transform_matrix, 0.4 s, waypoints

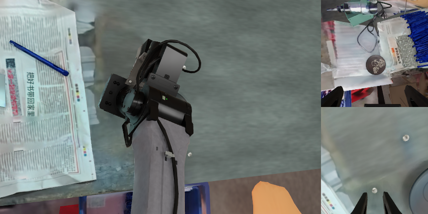R 480 -344 27, 26 -5 -97, -20 -98 0, 26. L 276 295 309, 45 0 -90, 0 -100 0, 92. Camera 333 -144 715, 19 -38 -91, 10 -91 40
right matrix: 0.945 -0.201 0.257 0.480 -0.194 -0.980 -0.053 -0.344 0.262 0.000 -0.965 0.027; gripper: 0.026
left matrix: 0.895 0.004 0.445 0.276 0.003 -1.000 0.002 0.295 0.445 0.000 -0.895 0.309; gripper: 0.092

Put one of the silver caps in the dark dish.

right matrix: 0.952 -0.193 0.239 0.480 -0.188 -0.981 -0.044 -0.343 0.243 -0.003 -0.970 0.010
left matrix: 0.895 0.004 0.446 0.276 0.004 -1.000 0.002 0.295 0.446 0.000 -0.895 0.309
